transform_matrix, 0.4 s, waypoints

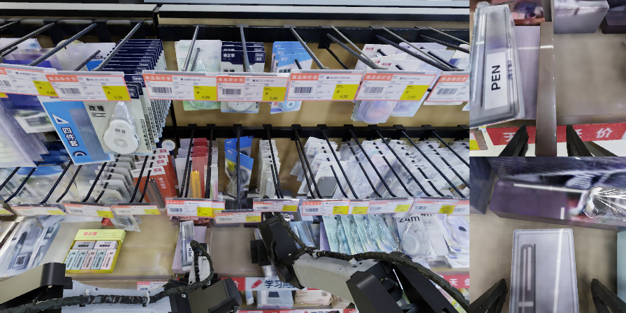R 271 -149 22, 62 3 -79, 7 -100 2, 87. L 184 44 46, 74 -5 -67, -6 -100 1, 39. Camera -94 -14 749, 72 -5 -69, -5 -100 1
right matrix: 0.783 0.068 0.618 0.271 0.065 -0.997 0.027 -0.149 0.618 0.019 -0.786 0.022; gripper: 0.087
left matrix: 0.669 -0.063 0.741 0.184 -0.036 -0.998 -0.052 0.044 0.742 0.008 -0.670 0.046; gripper: 0.039

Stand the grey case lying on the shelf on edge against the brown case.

right matrix: 0.763 0.093 0.640 0.275 0.075 -0.996 0.056 -0.145 0.642 0.005 -0.766 0.022; gripper: 0.070
left matrix: 0.680 -0.056 0.731 0.148 -0.019 -0.998 -0.058 0.048 0.733 0.025 -0.679 0.048; gripper: 0.035
